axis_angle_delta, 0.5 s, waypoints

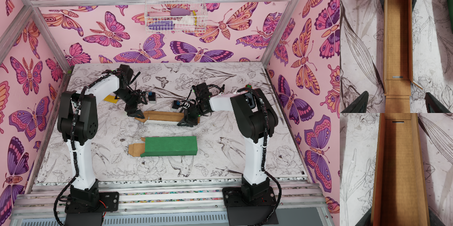R 365 -57 14, 9 67 -74, 99 -12 1, 54. L 386 111 75, -4 -50 -87, -99 13 -2, 75. Camera -156 9 877, 54 -2 -84, -4 -100 0

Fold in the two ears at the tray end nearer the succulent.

right position: -0.1 0.1 -0.4; rotation: -0.46 -0.10 0.88 0.4; gripper: 5.0
left position: -0.6 -0.1 -1.8; rotation: 0.88 0.31 -0.35 0.3; gripper: 9.1
